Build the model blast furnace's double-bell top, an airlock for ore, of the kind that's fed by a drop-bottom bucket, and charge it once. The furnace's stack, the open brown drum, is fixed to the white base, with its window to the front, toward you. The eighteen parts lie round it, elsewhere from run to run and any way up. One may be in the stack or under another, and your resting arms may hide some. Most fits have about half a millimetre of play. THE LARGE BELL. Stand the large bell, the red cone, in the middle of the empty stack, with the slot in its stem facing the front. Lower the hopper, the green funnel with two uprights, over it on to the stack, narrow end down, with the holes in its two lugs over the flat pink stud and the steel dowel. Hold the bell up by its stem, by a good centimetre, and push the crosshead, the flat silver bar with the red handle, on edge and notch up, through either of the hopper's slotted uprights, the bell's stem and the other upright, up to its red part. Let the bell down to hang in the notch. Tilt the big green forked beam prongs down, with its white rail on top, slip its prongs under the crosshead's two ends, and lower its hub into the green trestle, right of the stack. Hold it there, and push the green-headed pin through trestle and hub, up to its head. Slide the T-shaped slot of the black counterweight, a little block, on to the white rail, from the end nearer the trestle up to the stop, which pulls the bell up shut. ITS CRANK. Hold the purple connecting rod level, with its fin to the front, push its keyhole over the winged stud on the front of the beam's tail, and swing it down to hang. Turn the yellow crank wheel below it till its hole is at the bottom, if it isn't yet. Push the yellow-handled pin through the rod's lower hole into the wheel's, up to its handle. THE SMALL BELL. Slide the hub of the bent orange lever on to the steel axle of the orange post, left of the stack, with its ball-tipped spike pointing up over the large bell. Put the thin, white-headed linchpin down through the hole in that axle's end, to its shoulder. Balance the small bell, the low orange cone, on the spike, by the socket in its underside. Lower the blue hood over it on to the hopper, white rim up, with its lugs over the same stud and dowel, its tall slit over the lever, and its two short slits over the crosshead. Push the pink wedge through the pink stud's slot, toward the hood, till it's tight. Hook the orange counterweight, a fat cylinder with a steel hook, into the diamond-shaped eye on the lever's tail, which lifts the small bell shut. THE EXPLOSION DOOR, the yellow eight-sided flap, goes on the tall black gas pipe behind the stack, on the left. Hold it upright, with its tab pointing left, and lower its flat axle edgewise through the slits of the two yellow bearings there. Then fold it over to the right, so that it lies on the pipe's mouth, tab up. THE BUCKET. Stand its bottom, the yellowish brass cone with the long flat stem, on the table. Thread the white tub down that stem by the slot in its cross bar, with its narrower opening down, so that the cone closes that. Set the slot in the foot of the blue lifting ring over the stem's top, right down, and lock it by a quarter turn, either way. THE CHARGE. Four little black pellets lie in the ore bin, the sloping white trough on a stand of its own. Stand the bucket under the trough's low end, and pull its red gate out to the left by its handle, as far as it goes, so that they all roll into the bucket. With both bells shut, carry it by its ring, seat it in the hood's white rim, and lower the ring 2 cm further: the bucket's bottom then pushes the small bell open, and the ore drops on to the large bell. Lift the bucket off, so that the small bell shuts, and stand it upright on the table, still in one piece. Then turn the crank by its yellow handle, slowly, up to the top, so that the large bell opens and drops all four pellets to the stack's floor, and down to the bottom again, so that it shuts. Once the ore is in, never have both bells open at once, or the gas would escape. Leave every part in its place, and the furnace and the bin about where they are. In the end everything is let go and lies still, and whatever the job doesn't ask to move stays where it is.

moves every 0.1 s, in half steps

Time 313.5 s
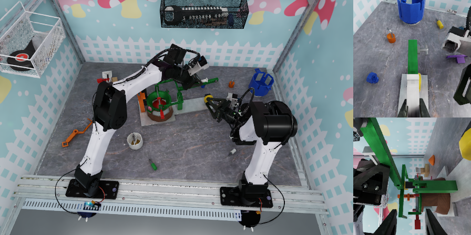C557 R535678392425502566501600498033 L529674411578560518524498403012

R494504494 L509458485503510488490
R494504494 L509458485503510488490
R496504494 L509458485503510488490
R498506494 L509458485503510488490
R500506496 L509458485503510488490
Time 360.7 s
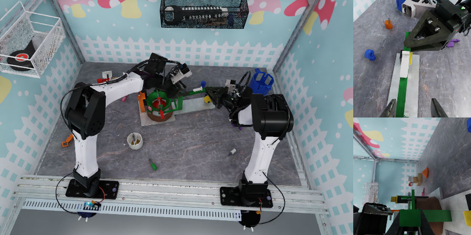C557 R535678410425509565512599501016 L511675400579558519528494404039

L471484440481454511500
L471488442479450511500
L465486446479446511500
L461484450479444513500
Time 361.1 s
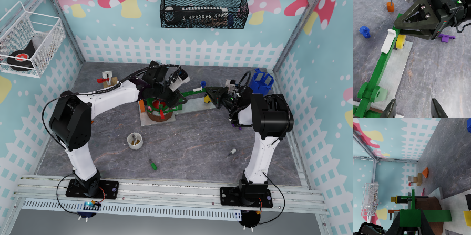C557 R535678410425509565512599501016 L508674387571566526547485413039

L461486450479442513500
L459488448479442513500
L455494444477440515500
L451496445477440515500
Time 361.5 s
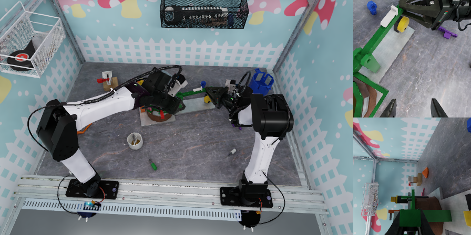C557 R535678410425509565512599501016 L504672376560573533566478428039

L449496445477440515500
L447500445477440515500
L445504443477440517500
L447512441479440517496
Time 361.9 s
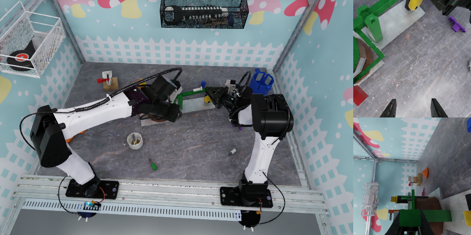C557 R535678410425509565512599501016 L499673364546581535583475450039

L447514441479440517500
L447516443481440515500
L445520445481440515500
L445524443483440515500
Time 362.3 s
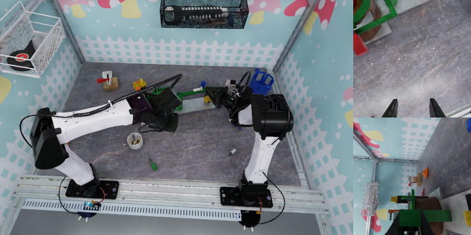C557 R535678410425509565512599501016 L495676352532589533593475474036

L443528441483440517500
L442530439483440517500
L441532441483440519500
L441534441483440519500
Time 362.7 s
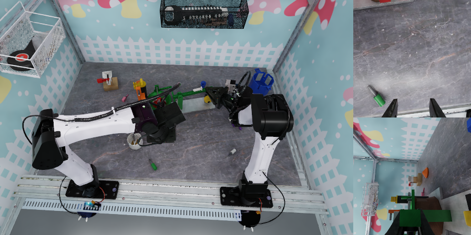C557 R535678410425509565512599501016 L490680340520594528598479501036

L440536439481442521500
L442538437481442521500
L444540435479444521500
L444548433477446523500
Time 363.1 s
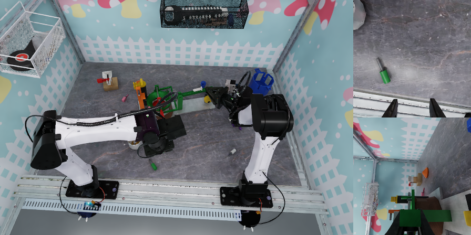C557 R535678410425509565512599501016 L486685329510597521595484528036

L446548437479450523500
L455538452485460521500
L462536466489468517500
L467536478493476514500
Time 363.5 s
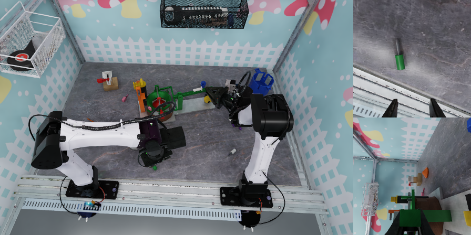C557 R535678410425509565512599501016 L482690321502599512588493546036

L469540482495482514500
L477530487497488512500
L486524493499492510500
L486524499501496510500
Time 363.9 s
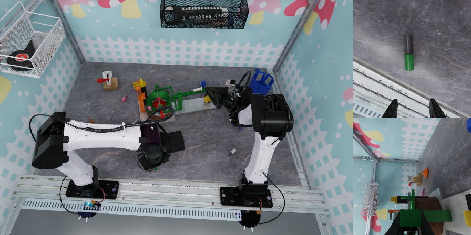C557 R535678410425509565512599501016 L481694319500600509585496552036

L484526501503498510500
L484526503503500512500
L484522503503500510500
L486520505503500510500
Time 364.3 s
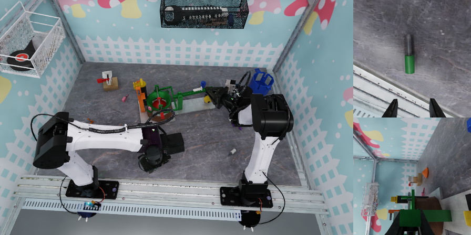C557 R535678410425509565512599501016 L481697318500600508585496553036

L482520503503500510500
L484514505503500510500
L484512505503500512500
L484508505503500512500
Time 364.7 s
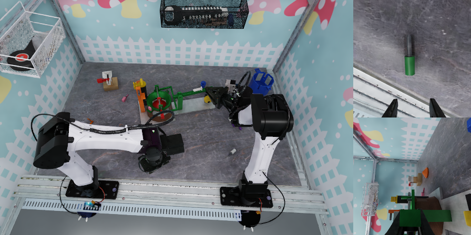C557 R535678410425509565512599501016 L481698318500600508585496553036

L482508505503500512500
L484506505503500510500
L484504505505500510500
L482506503505500512500
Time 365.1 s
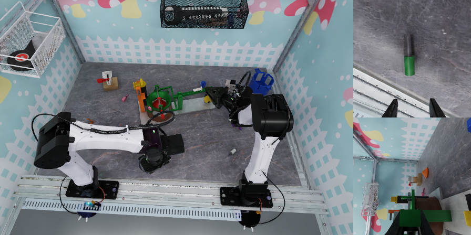C557 R535678410425509565512599501016 L481698318500600508585496553036

L482506505505500512500
L480506505505500512500
L480506505503500512500
L480504505503502512500
L480504505503502512500
L482506505505502512500
L482504503505502512500
L480504505505502512500
L480504505503500512500
L480506505503502512500
L480506505505502512500
L480504505505502512500
L474506505505502516500
L468508508505502520500
L468508508507502520500
L468508508507502520500
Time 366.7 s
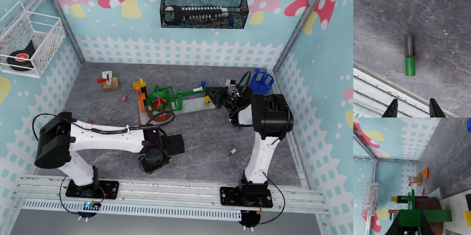C557 R535678410425509565512599501016 L481699318499600508585497553036

L471506510507502518500
L476504507505502514500
L482502505505502510500
L484502505505502510500
L484502505505500510500
L482502505505500510500
L482502505505502510500
L482502505505502510500
L482502505505502510500
L482502505505502510500
L482502505505502510500
L482502505505502510500
L484502505503502510500
L486502503502502508500
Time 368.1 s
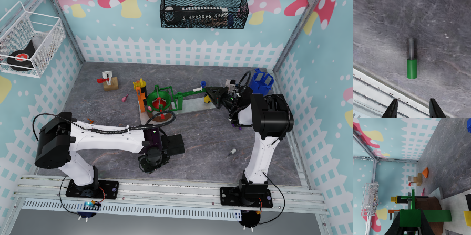C557 R535678410425509565512599501016 L479699319497600509584498553036

L490502503
L494502502
L496502500
L496502500
L496502500
L496502500
L496502500
L496502500
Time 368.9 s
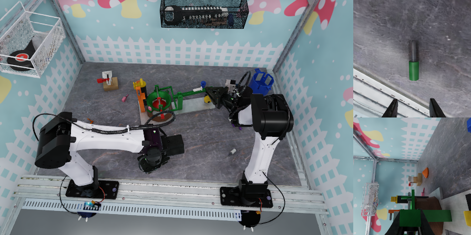C557 R535678410425509565512599501016 L479699319496599510585498553036

hold
hold
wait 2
L500520506
L499536510
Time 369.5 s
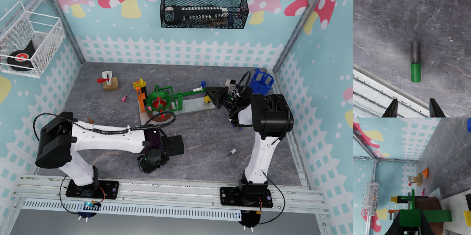C557 R535678410425509565512599501016 L478700319494599509585500552036

L503544514
L511538515
L517530517504498492500
L517524515504498492500
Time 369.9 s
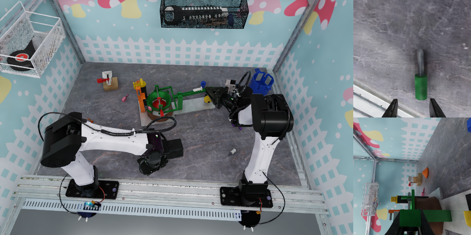C557 R535678410425509565512599501016 L476707319492599509586503551036

L515518513502498494500
L515516513502498494500
L513516511502496494500
L509518512502496494500
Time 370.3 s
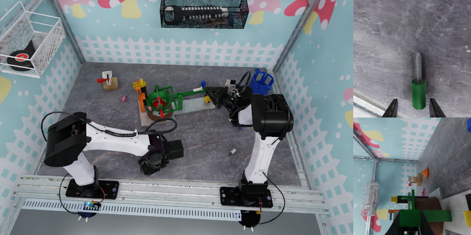C557 R535678410425509565512599501016 L477710320492599509586502551036

L509518510502496494500
L511514511502496494500
L513508509502498494500
L513504509502498494500
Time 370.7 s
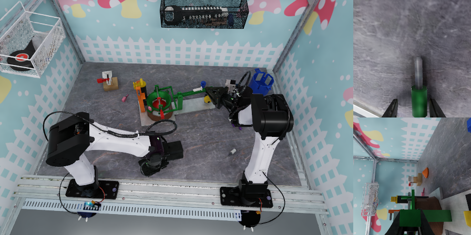C557 R535678410425509565512599501016 L477712320492599510586502551036

L509502510502498494500
L507500510502496494500
L506500508502496496500
L509498510502496494500
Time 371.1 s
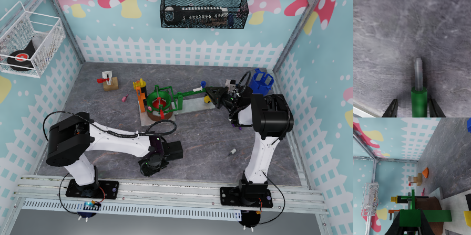C557 R535678410425509565512599501016 L477712320492599510586502551036

L511498509502496494500
L510498507502496494500
L508498508502496494500
L508498508502496496500
L508498508
L508498508502496496500
L508498508
L508498508
L508498508
L508498508
L508498508
L508498506
L508498504
L506498502
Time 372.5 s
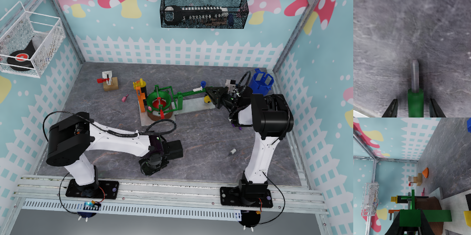C557 R535678410425509565512599501016 L477712321493599510585500552036

L506498502
L506496502
L504496502
L504496502
L504496502
L504496502
L504496502
L504496502
L506496502500500496500
L508494502
L508494502
L508494500
L506496500
L504498500
L504498500
L504498498
L504498498
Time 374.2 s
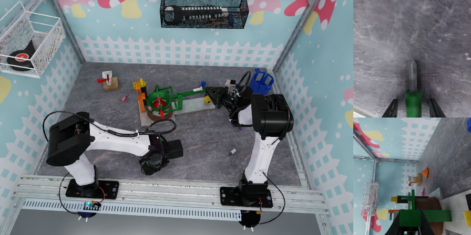C557 R535678410425509565512599501016 L478712321494599510585500553036

L502498498
L502498498
hold
L502498498
L502498498
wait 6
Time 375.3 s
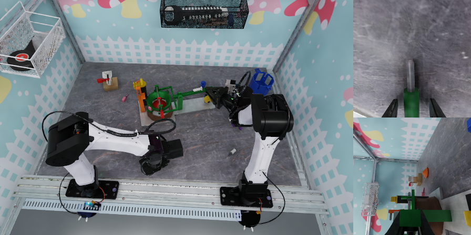C557 R535678410425509565512599501016 L478712321495599511585499553036

hold
hold
L498502498498500502464
L498500498498500502464
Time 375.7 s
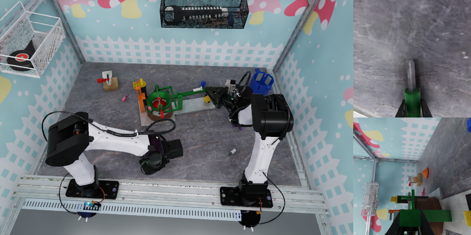C557 R535678410425509565512599501016 L478712321495599510585499553015

L498500498498500502485
L498500498500500502486
L498500498500500502486
L498500500500500502486
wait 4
L498480498
L498460500
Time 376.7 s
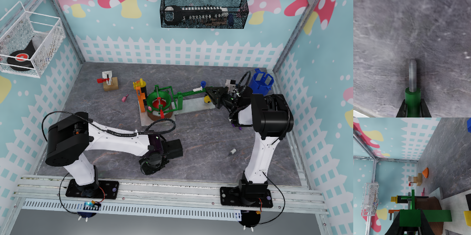C557 R535678410425509565512599501016 L477711321494599510585500553014

L516448505500510500490
L537440510500518498490
L553458513500530500490
L559476513498538504490
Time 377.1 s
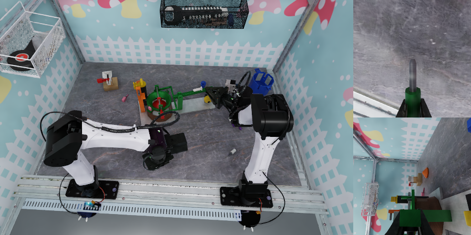C557 R535678410425509565512599501016 L484703323498599511589496546014

L561498513498546508490
L563504512498548506490
L567502512500550504490
L571498512500552502490
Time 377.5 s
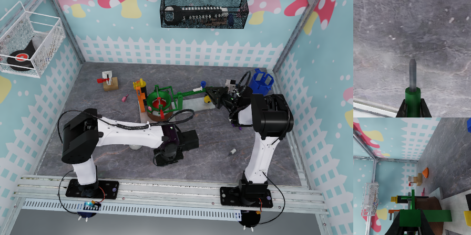C557 R535678410425509565512599501016 L493703326499599511597498526014

L571502512500550502490
L563506510500546504490
L550508507500538504490
L538516504498532504490
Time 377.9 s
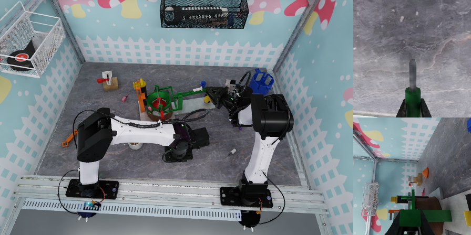C557 R535678410425509565512599501016 L502703329501599511600498506014

L530520502498524502490
L526522501498520502490
L524518501500514500490
L524516503500510498490
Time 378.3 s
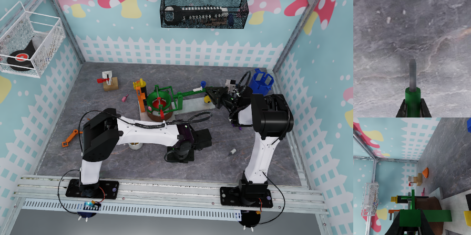C557 R535678410425509565512599501016 L503705329499599510600501498014

L522518501500506496490
L522522501500506496490
L520522501
L516524501
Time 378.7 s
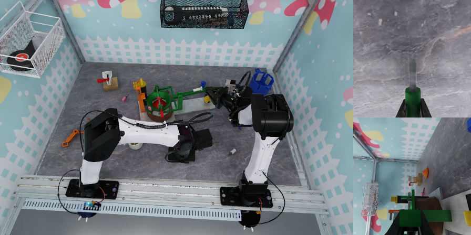C557 R535678410425509565512599501016 L505706329501599510600499496014

L512524499
L510522499
L508520498
L506520498
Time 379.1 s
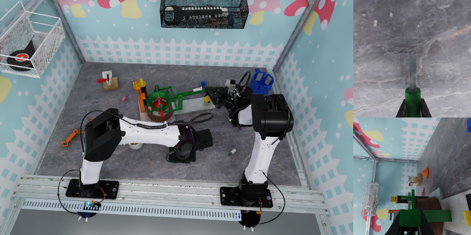C557 R535678410425509565512599501016 L506707329502599511600498496014

L504520498
L504520498
L504520498
L504520498
L504520498
L504516498
L502510498
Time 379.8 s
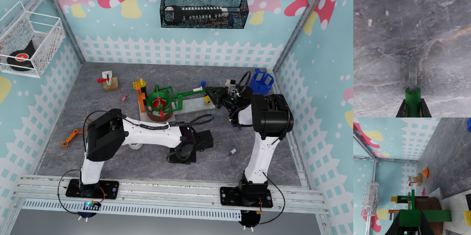C557 R535678410425509565512599501016 L506709329501599510600500495014

hold
hold
hold
L500506496
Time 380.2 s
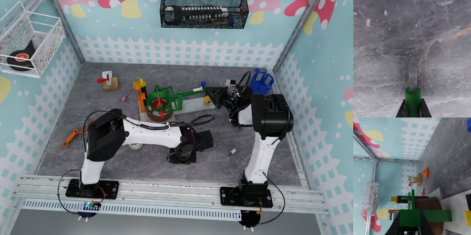C557 R535678410425509565512599501016 L506709329501599510600499495014

L500512496
L500516494498498500490
L502514496
L504514496
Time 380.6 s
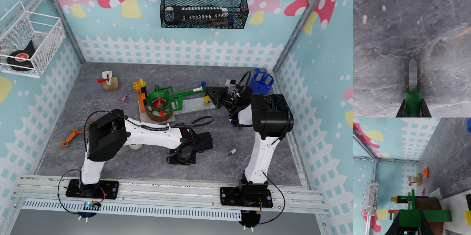C557 R535678410425509565512599501016 L506711329501600509600500495014

L502514498
L502510498
L502508498
L502508498
L502508498
L502508498
L502508498
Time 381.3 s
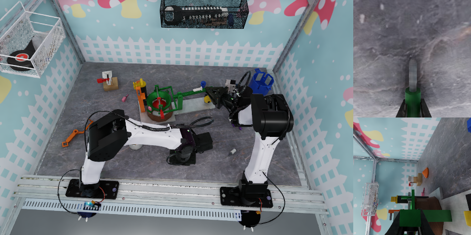C557 R535678410425509565512599501016 L506712329501600509600500495014

L502508498
L500508498
L500506498
L498506498
